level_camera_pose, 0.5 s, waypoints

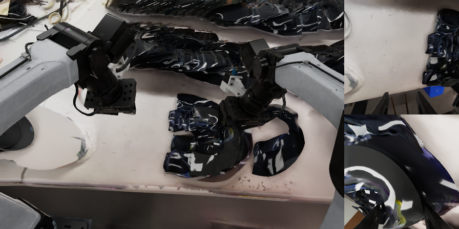R 160 671 267, -33 92 -21, 91 37 17, 61. L -102 590 275, 20 98 0, 98 -20 -8, 40. Camera 723, 1 91 41, 100 -2 0
R540668317467592479591537517061 L475648319520598500598480492040

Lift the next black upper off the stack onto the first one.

R540667317467592479591537517049 L474648319520598500598480493040
